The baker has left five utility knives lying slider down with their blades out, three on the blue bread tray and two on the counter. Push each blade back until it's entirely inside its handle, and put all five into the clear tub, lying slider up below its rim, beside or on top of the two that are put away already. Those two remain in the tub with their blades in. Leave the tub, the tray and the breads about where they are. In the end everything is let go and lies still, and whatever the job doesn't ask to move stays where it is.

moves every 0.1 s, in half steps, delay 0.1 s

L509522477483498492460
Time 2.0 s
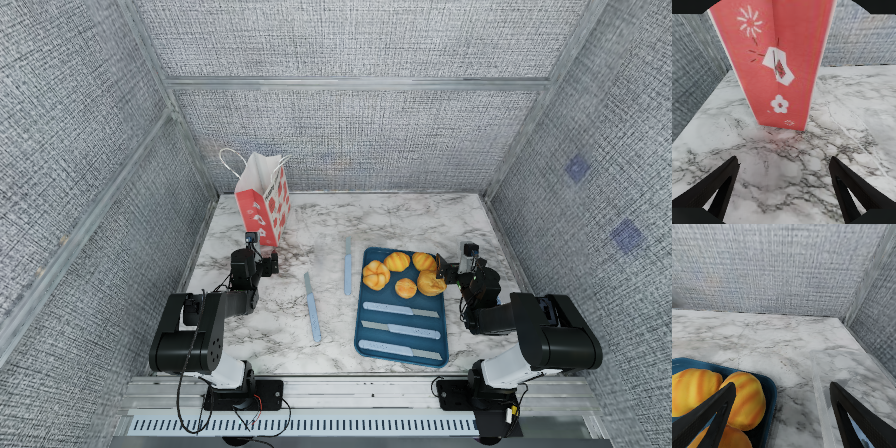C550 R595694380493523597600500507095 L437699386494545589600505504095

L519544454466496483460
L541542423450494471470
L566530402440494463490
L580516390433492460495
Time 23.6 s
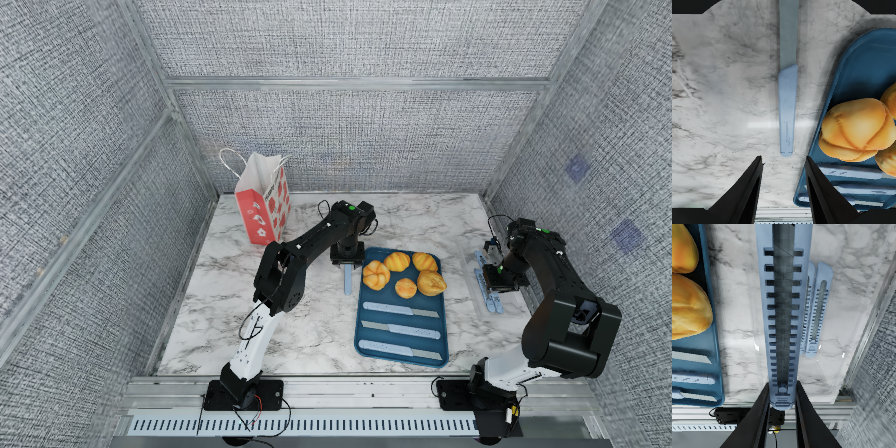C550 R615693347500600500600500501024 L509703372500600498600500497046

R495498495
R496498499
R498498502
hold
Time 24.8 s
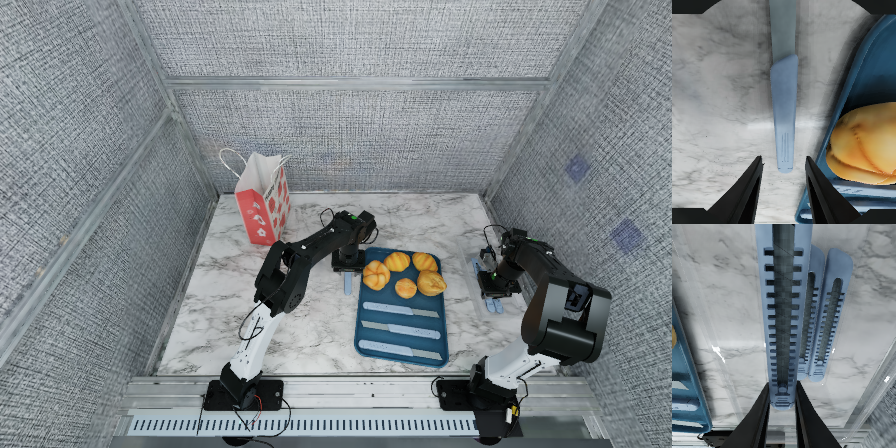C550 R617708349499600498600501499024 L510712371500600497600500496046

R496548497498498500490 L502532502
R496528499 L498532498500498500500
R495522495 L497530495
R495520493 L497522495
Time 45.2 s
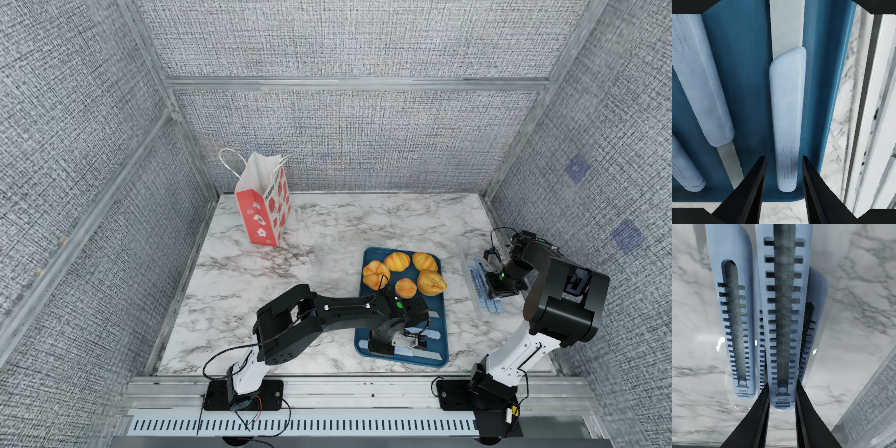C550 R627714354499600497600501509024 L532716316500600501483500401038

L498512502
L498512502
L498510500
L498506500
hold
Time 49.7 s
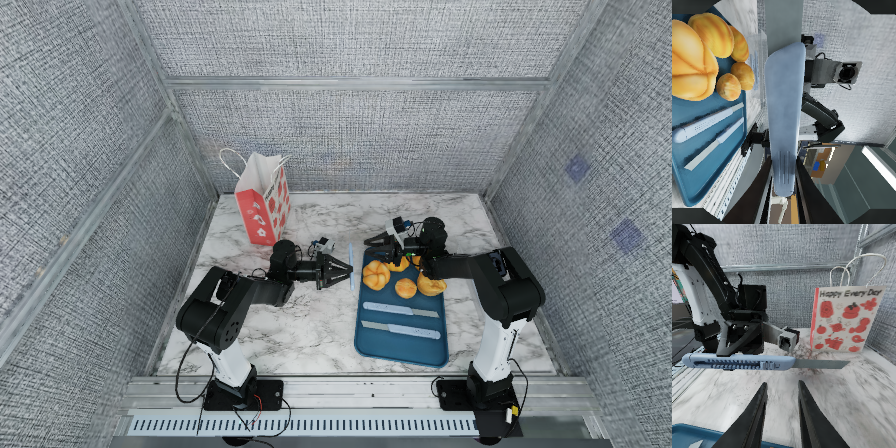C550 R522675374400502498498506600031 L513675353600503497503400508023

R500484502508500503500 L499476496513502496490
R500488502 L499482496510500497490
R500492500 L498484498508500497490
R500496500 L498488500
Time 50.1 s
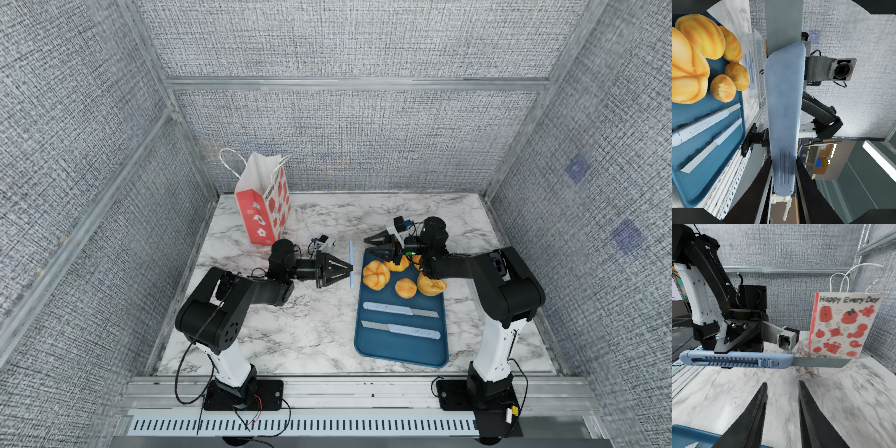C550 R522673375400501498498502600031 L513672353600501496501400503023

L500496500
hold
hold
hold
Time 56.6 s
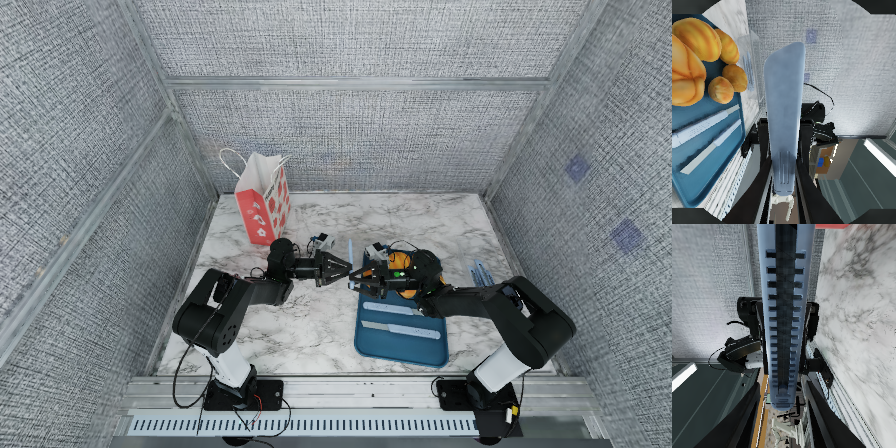C550 R510672343400500496500600498035 L513671353600501497501400501023

R496502501500502500475
R496502499500502500477
R496502501500502500477
R496500501500502500477
R496500501 L500500500500500500523
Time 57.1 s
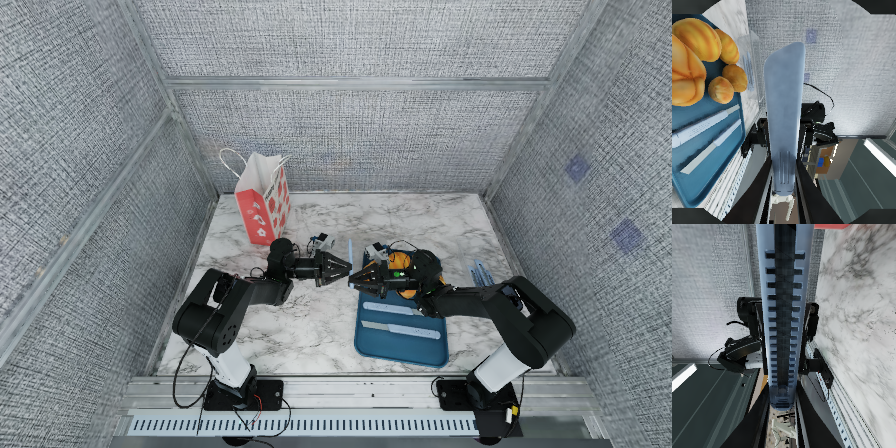C550 R510672343400500497500600498024 L512671353600501497501400501023

L498500500500500500523
R514504502500506498490 L481504505500492500521
R536504505502510498490 L462508509502484502500
R582524505502526488490 L464536481506478513500
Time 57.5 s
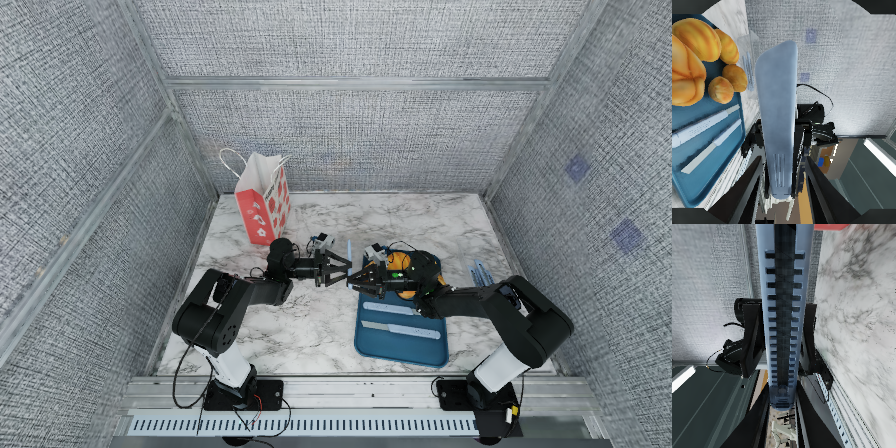C550 R510673343400501498501600497024 L511671353600501498501400500045

R624542505501542480490 L472564454509474523500
R650544499511554465490 L503578432515484536500
R652544493519558452490 L527584425522492547500
R650552485519554436490 L539584427528504558500
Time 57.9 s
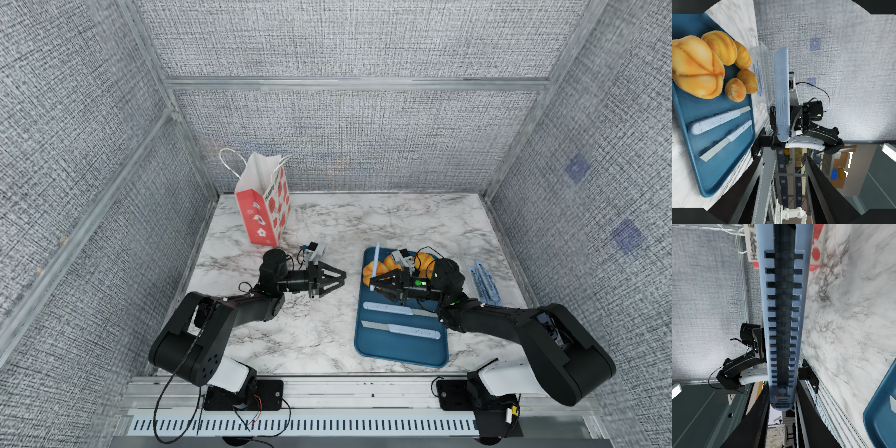C550 R527676344403510521510599500024 L509674345599509507509401492045

R650570481511550423490 L535594426531510569500
R651594477499544409490 L530598429538522578500
R651600473488538401490 L529592433545532583500
R652586469484526397490 L529588437553546586500
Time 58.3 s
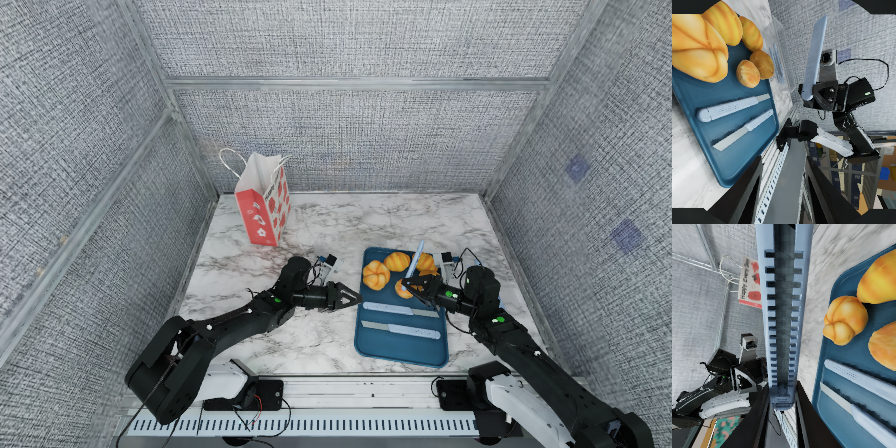C550 R550677345421534552543590507024 L518681333594535503534410471045

R653574463478516396490 L525590437554556588500
R653566459470502397490 L526596447556566593500
R649560456461492400490 L523602453555574595500
R646556454450478408490 L523596469555584595500
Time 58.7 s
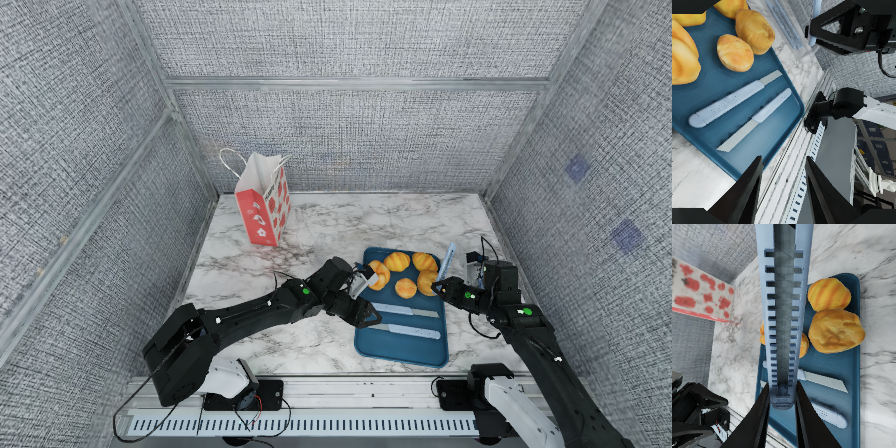C550 R574683345456569558581558493024 L529687324575566493547440435045

R642548453445468416490 L521588483555590597500
R638538455437460429490 L516578500549596596500
R633532456434454440490 L511572512545600599500
R616522462435454457490 L499564520533594594500
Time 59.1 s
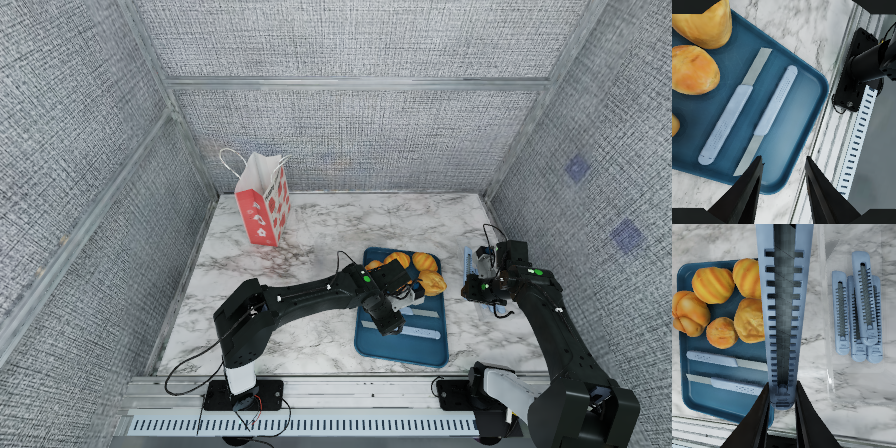C550 R597690344486594531598517492024 L543695323540591492527480406045

R600518465439458471490 L489556521526586590500
R567512471456470486490 L486548516517562569500
R542506478470484496490 L491540509509540548500
R515500476482492501490 L474534498501522535500
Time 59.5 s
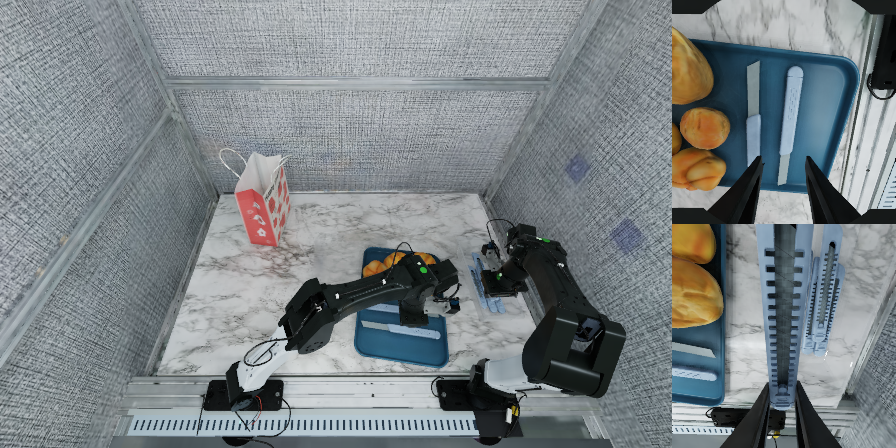C550 R614693345500600505600499507024 L553699329511599501493501400045

R501496476489498505490 L469528494498512526500
R493496475491500507490 L463530489495506523500
R491496475493502507490 L469532488495504522500
R493496477493504507490 L475530488496502518500
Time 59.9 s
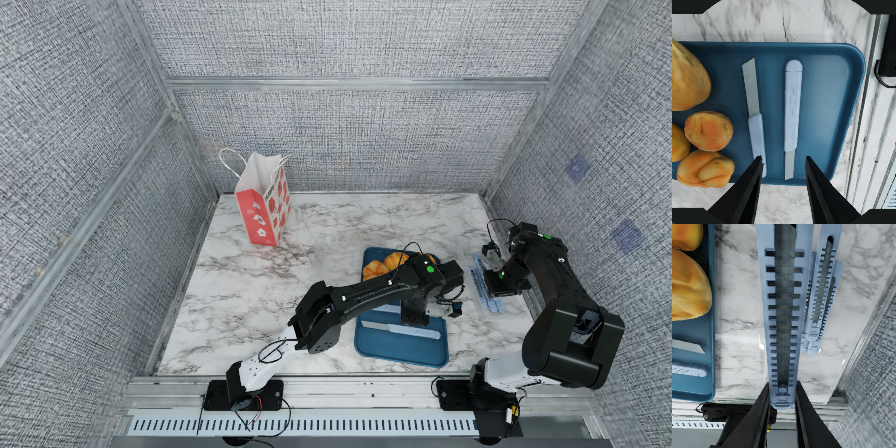C550 R616693345502600502599498511024 L553699330505600502487502401045

R493496479493504507490 L479530491496502516500
R493496481495504507490 L483528492496502514500
R491496489497502506490 L487524492496500512500
R493496495 L491514493497500508500
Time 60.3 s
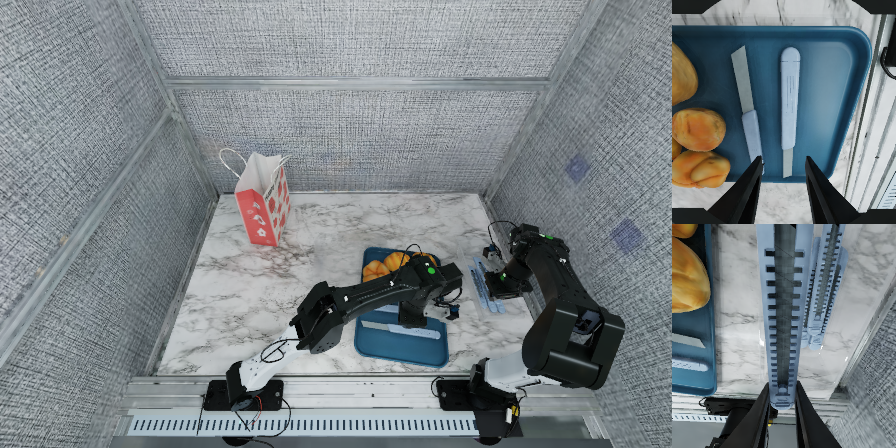C550 R615693342500600498600500510024 L551702329500600501486501401045

R494496499 L496504497
R498496502 L500494500
R499496504 L502494502
R499498504 L504494503
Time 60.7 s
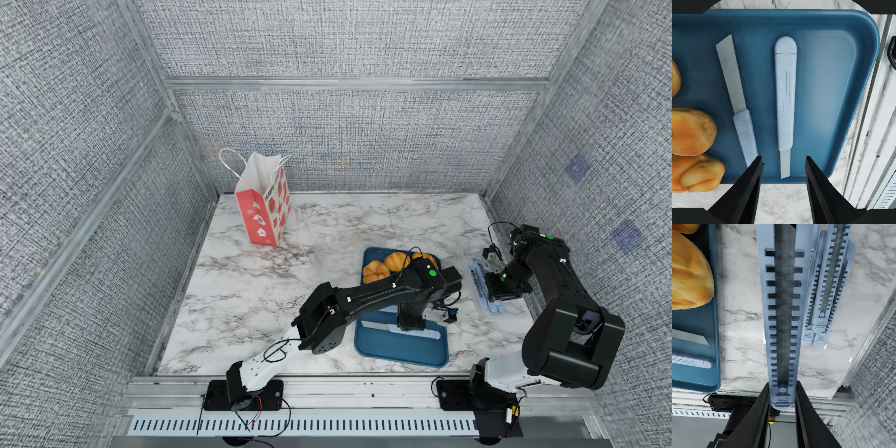C550 R615693342498600498600502510024 L550703328497600499486499401045

L504494503
L504496503
hold
hold
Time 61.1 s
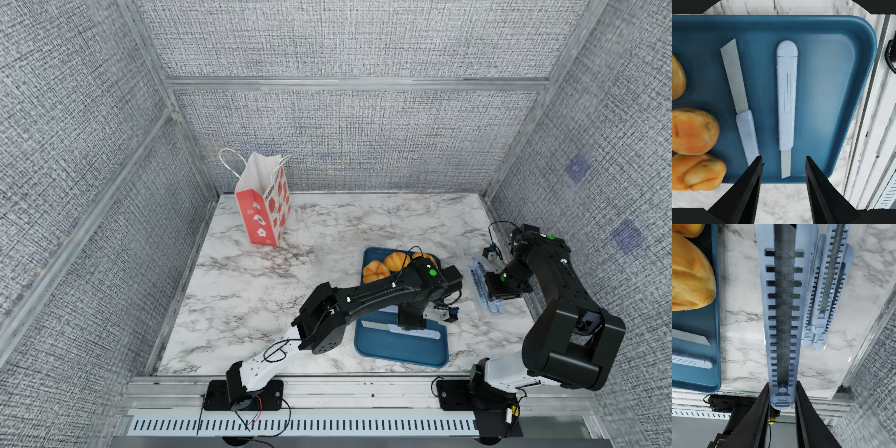C550 R615693342498600498600502510024 L550703328498600500486500401045

hold
R518510515505498497490 L520510499500500498493
R534520529509496495490 L541522498503498496493
R548562535507498495490 L555546496503500490500
R554604536 L556568490503500490500
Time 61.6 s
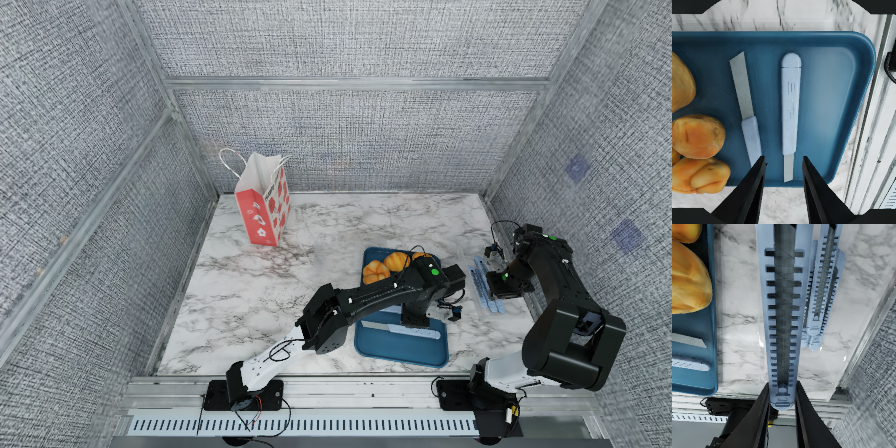C550 R618693344500600502600500509024 L555704329501600501486501401039

R532620517494498499490 L530562486501500496500
R514610500492498501490 L513550492500500500500
R503572496494498499490 L503532496
R499546492494498499490 L500520498
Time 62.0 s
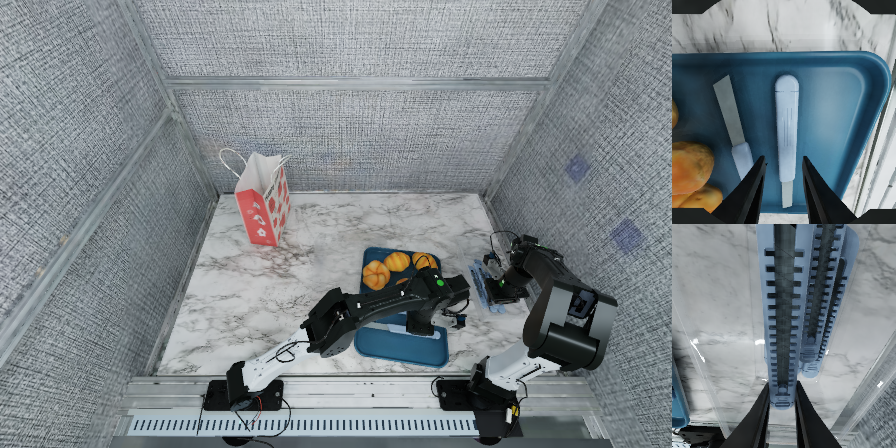C550 R621708345499600499600501508024 L558711327502600501484501401039

R499530492494498499490 L502516498
R499524490494498501490 L500516498
R497522490494498501490 L500514498
R498522488492498501490 L500512498
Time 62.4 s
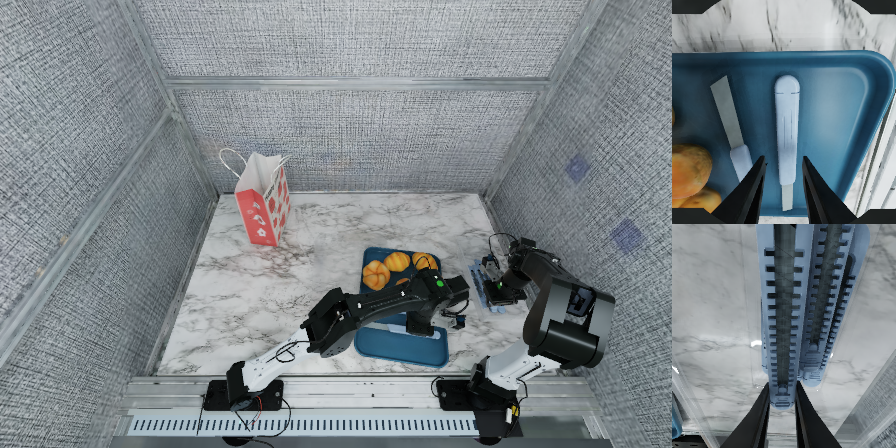C550 R621710346499600500600501508024 L558712327502600501484501401039

R496522485492498501490 L500510498
R496522485492498501490 L500508498
R496518487492498501490 L500506498
R499510494494498499490
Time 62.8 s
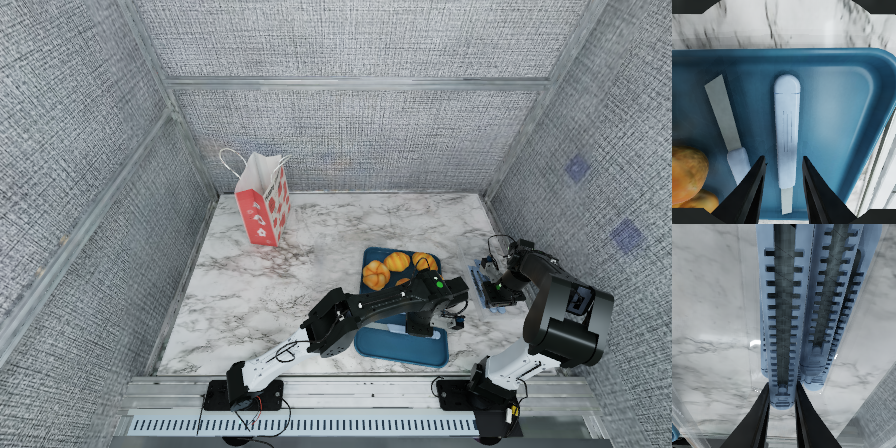C550 R621712345499600499600501508024 L558713327501600501485501401039

R501502496
R502500498
hold
hold
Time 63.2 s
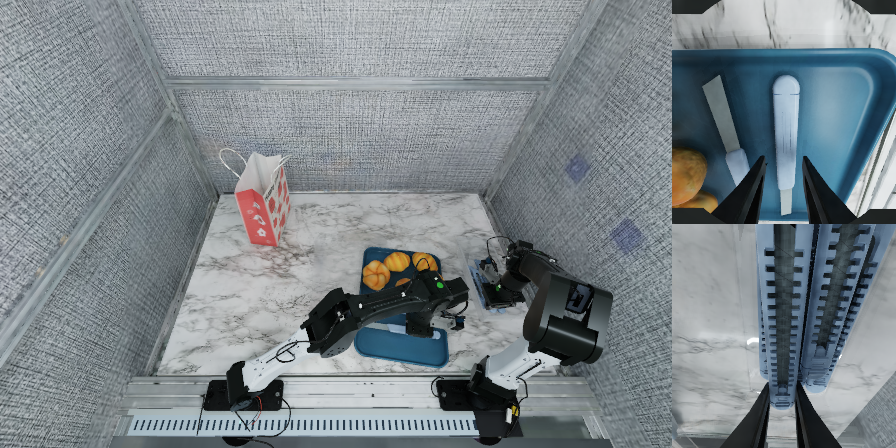C550 R621713344499600497600501509024 L558713327501600501485501401039

hold
hold
hold
hold
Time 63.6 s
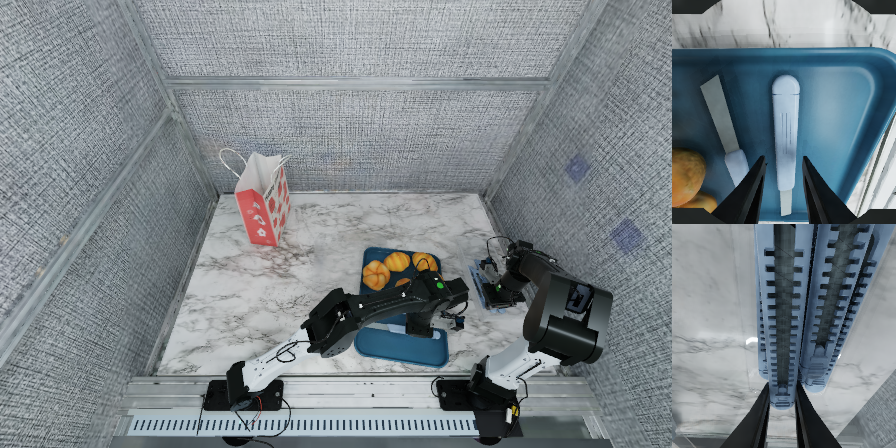C550 R622713344500600497600501509024 L558713327501600501485501401039

hold
hold
L498508502500500502500
L496518501497500504500
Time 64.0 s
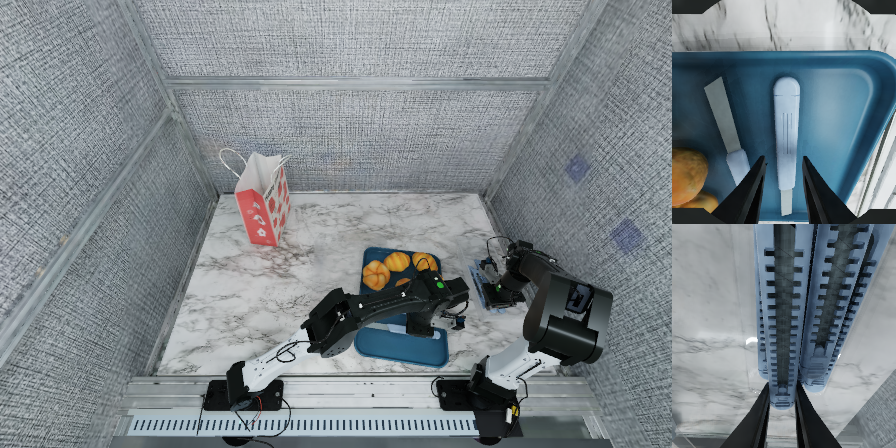C550 R622713344500600497600501509024 L558713327501600501485501401039

L495524503497500506500
L497528506497500506500
L499520508
L497514508
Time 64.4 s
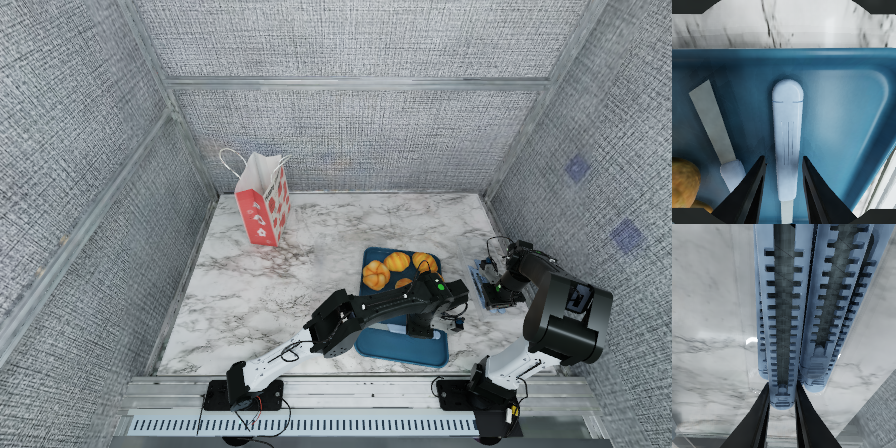C550 R622713344500600497600501509024 L558717327500600500485500401039

L495504505
L495500505
L493500505
L493500505
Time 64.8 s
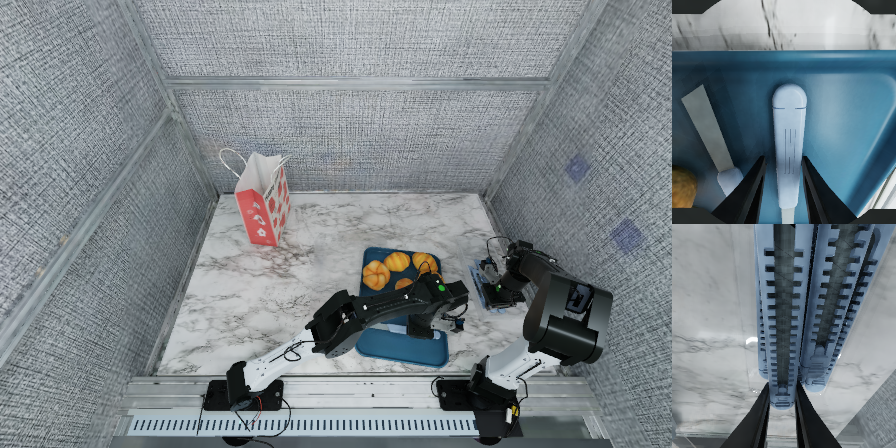C550 R622713344500600497600501509024 L559718327499600500485500401039

L493500505
L492500503
L494500503
L496500501
L496500501
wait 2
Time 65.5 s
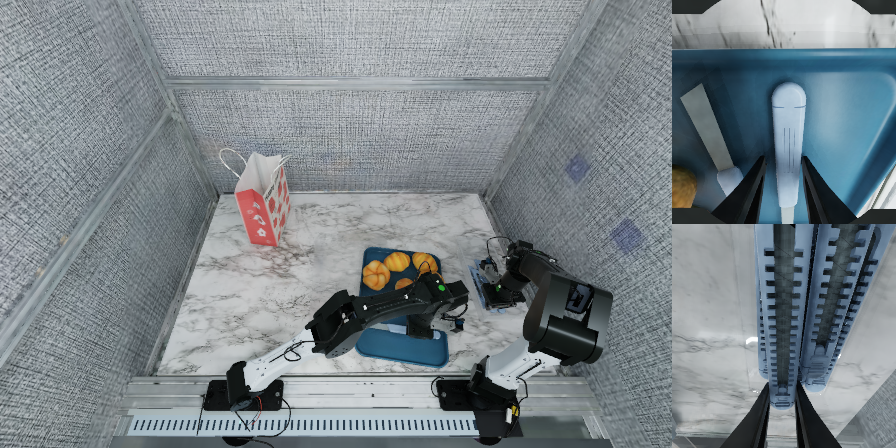C550 R622713344499600497600501509024 L559718327499600500485500401039

hold
R500500502502500500514 L500500502500500502461
R500500502502500500507 L500500502500498502461
R500500502502500500506 L500500502500498500478
L498502502500498500477
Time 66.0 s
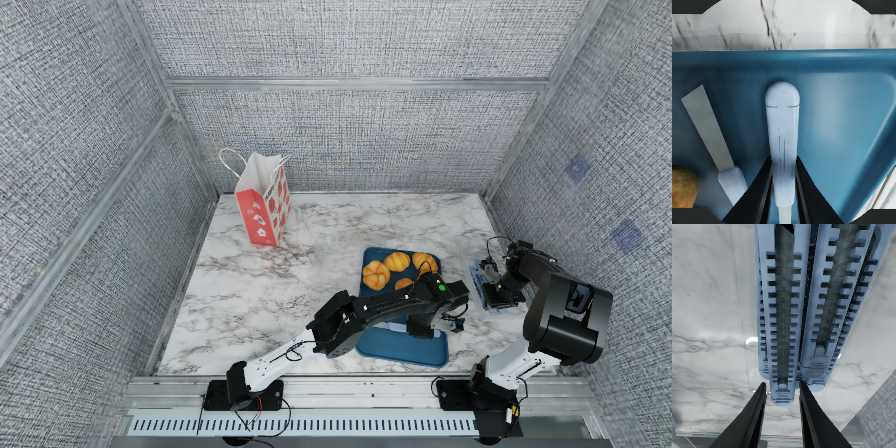C550 R622713344499600497600501509032 L559718327499600500484500401023

L496500499500498500477
L494500499
L494500499
R494480487495500503500 L492482499
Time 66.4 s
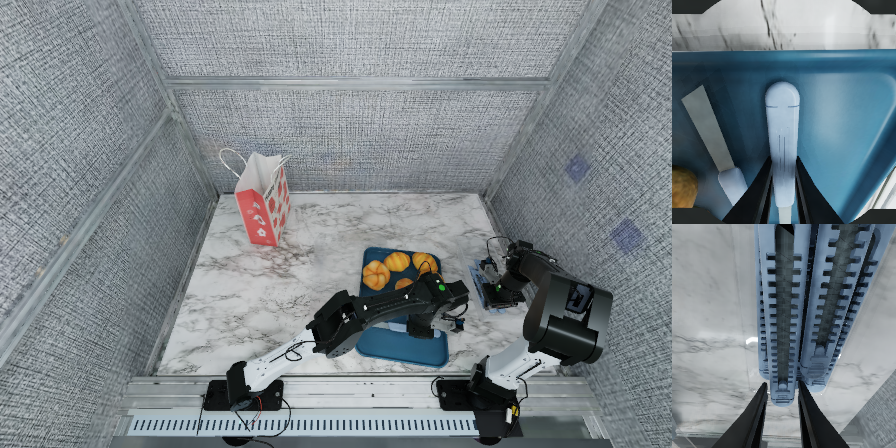C550 R621713344499600497600501509031 L559718327499600500484500401023

R487462474489500507500 L488462496
R485414474489500507500 L477414491501500496490
R487372480493500507500 L467368487501500492490
R464350509513496508500 L455338478501506480490
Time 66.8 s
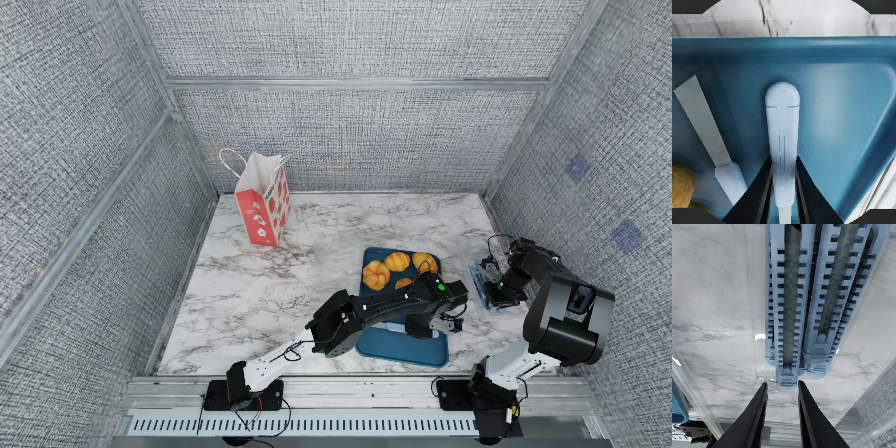C550 R621707343497600494600503509031 L556716327496600499485499401023

R439352530527492510500 L454326471499510465490
R393392544552486521500 L444348478494520439490
R360424559570484532500 L457374492492528410490
R347446557581480544500 L469400518501532393490
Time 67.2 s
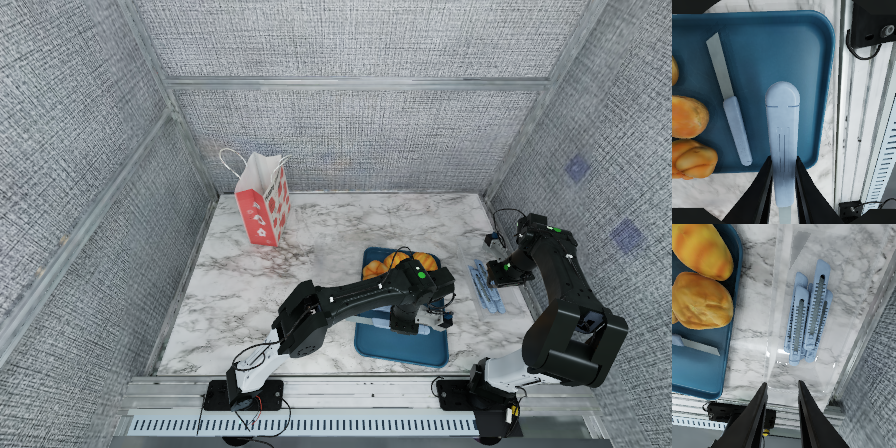C550 R612686350494599514599504516031 L541696322506600496481497402023

R348450564586478550500 L497402538511536380490
R351448568585472556500 L521402553527540377490
R351442570585466558500 L524400558541542379490
R351436568583456560500 L521396564557544383490
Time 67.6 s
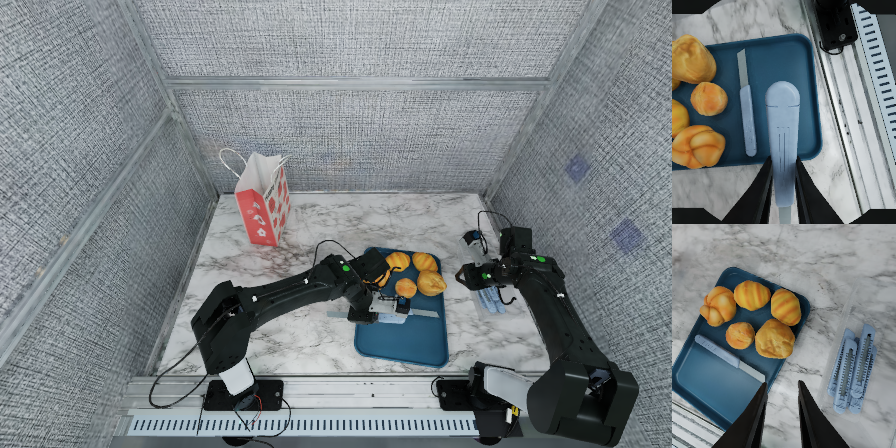C550 R588682355468583545593517534031 L528690327547588494475507403023

R350430564581450560500 L517390567570544387490
R351424558579442559500 L513384568586546391490
R349420552579436557500 L507382566597546396490
R352420546575428557500 L500380561610548404490
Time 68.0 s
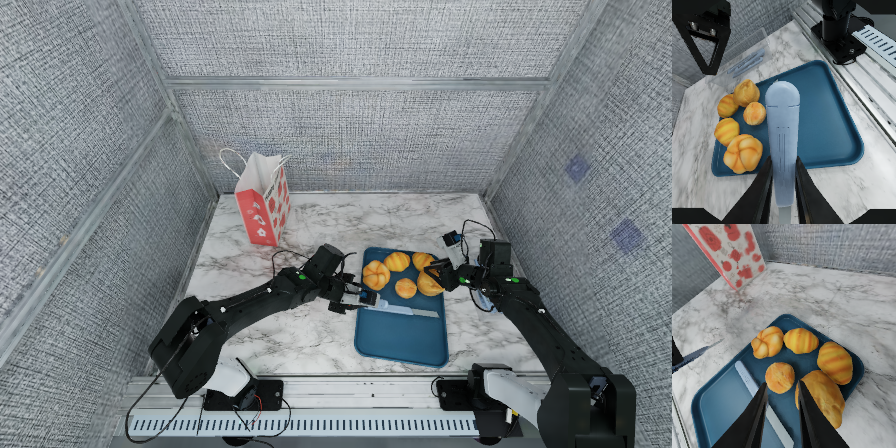C550 R566680362435553555574526562031 L522687338580560504474540412023

R353422538573424555500 L494378556621550412490
R356422530572418550500 L487382551632550421490
R358420519572412548500 L481396546639550431490
R372426519563420541500 L479416537629544445490
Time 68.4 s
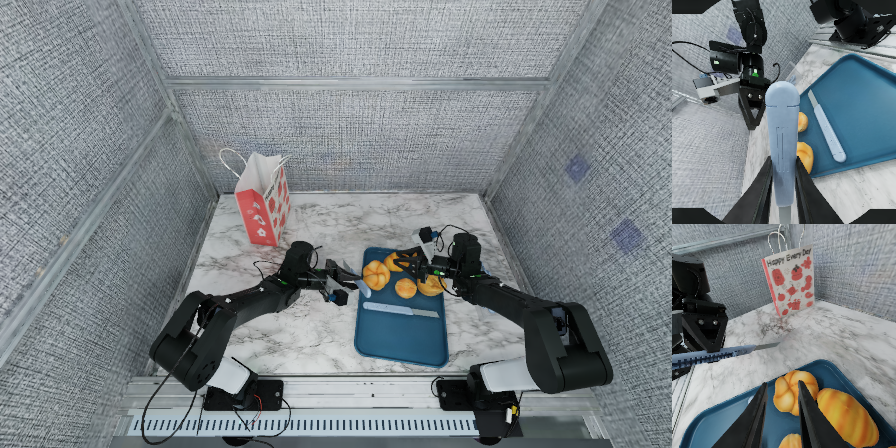C550 R542680369409523533539524589031 L518680349596525510485581444023

R390430521556430534500 L477426531619538456490
R425442514543452522500 L485440520589528470490
R450462511530468514500 L492450517563520481490
R477476503517484508500 L501452508544514486490
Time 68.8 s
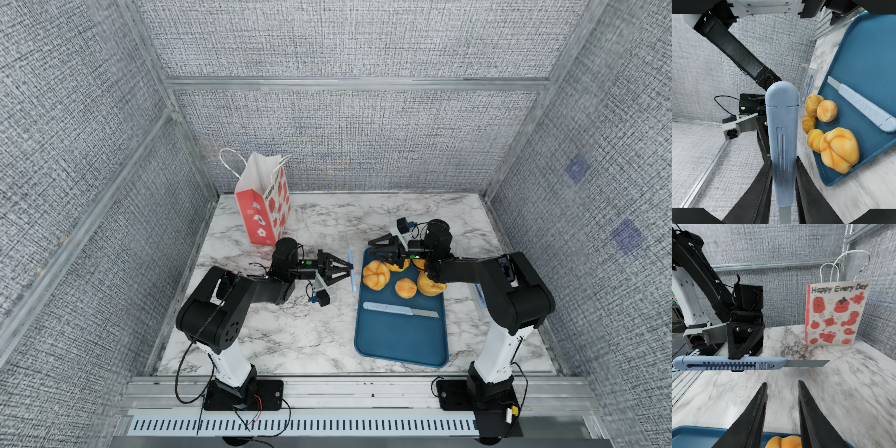C550 R525675374400504504504508600031 L513677357600506504495598483023

R490486503509492505500 L504456503532512490490
R496492501506498503500 L506466499523508493490
R498494502 L506470501519508495490
R497494504 L506472503517506494490
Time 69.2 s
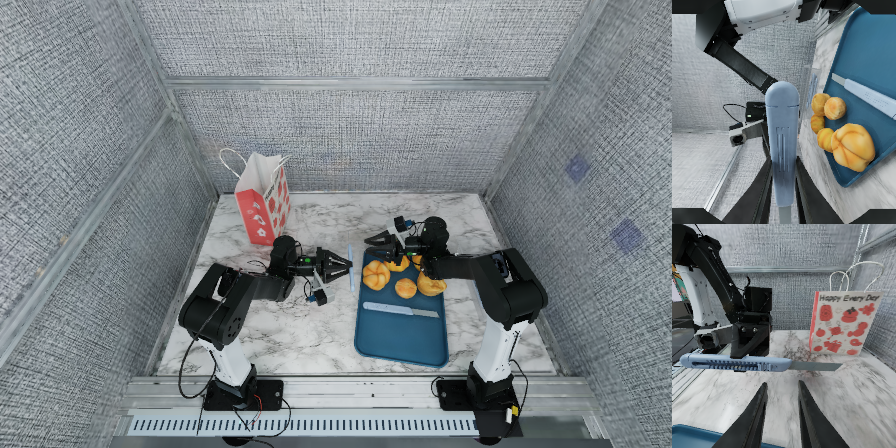C550 R523673374400502499499504600031 L513675357600503501497600492023

R497494504 L505472505517506494490
R499496504 L506476503513504496490
R497496504 L504488503508502497490
R499498504 L502496500
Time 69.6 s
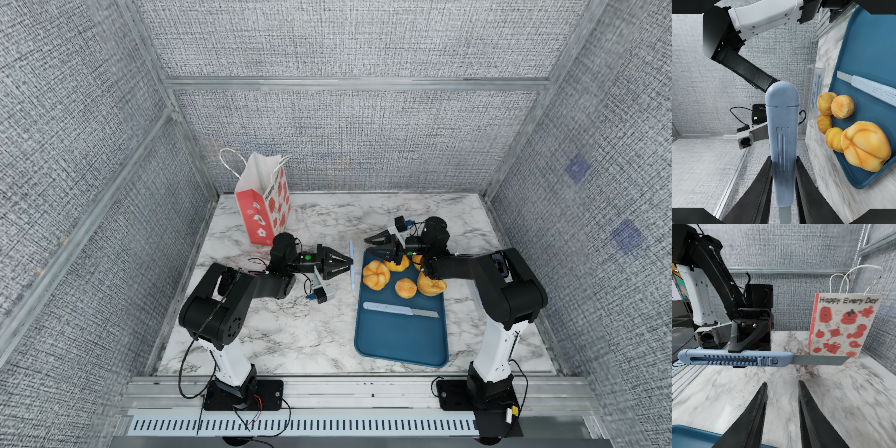C550 R523672374400501499499502600031 L513671357600501499499600499023

hold
hold
hold
hold
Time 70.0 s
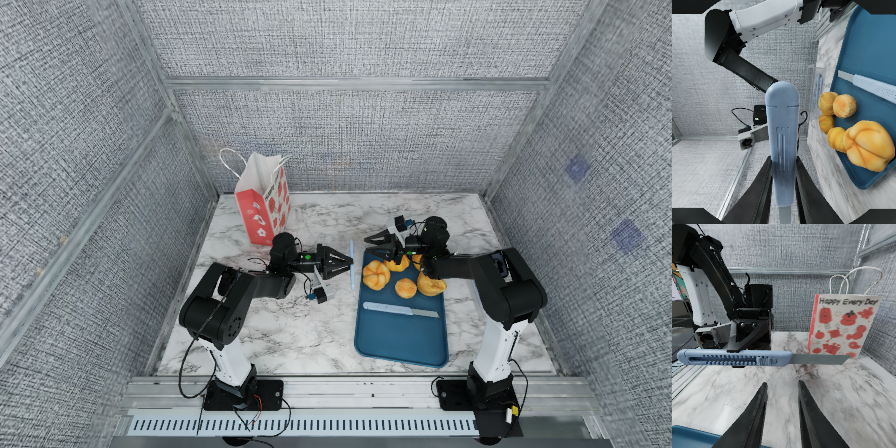C550 R523672374400501499499502600031 L513671357600500499500600500023

R491502495498500500470
R482502487498498500470
R458502480498498500489
R441502478
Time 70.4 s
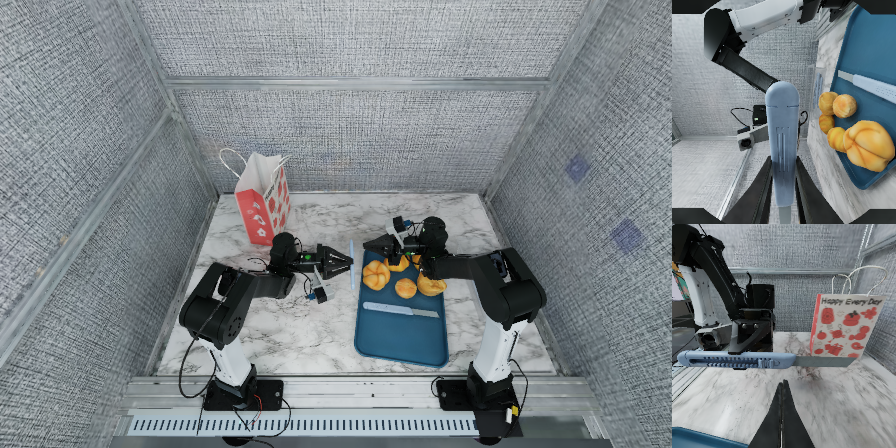C550 R521672373400501497497502600000 L513671357600500499500600500023

R443502486
R456502498496506499500
R477502507496506499500
R482502501 L503500496
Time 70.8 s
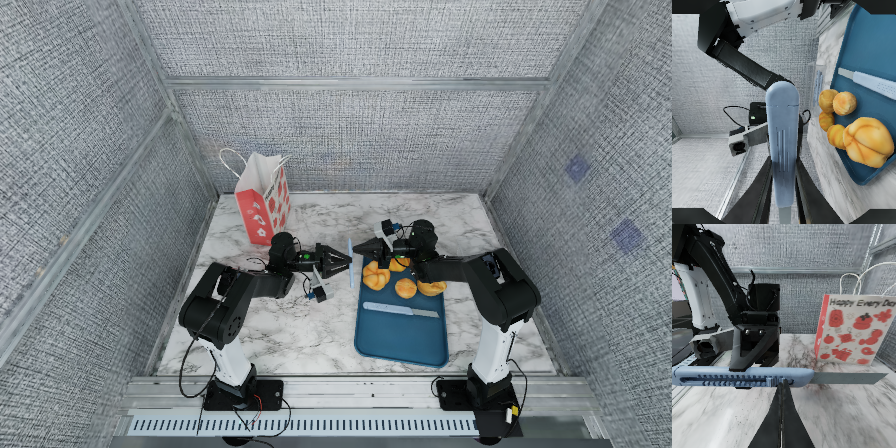C550 R513672371400501497497502600000 L513671359600500501500600500024

R484502498 L505500493
R484502498 L505500491
R485502490 L505500491
R486502482 L505500491
R489502466 L505500491
